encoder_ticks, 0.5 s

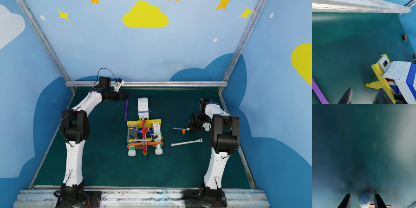R joints -5 118 83 -54 -22 86, 382 -290 17, 3 36 -93, -100 6 -1, 30. L joints -7 138 119 -32 46 -6, 571 116 114, 35 -76 -55, -45 -65 62, 35. Camera -99 -61 871, 63 -1 -78, -1 -100 0
1986,3391,2988,1428,1797,3027,30,1968,3622,3405,1687,2576,1982,35

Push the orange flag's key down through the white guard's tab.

1988,3391,2983,1430,1797,3030,5,1968,3622,3405,1687,2576,1982,34
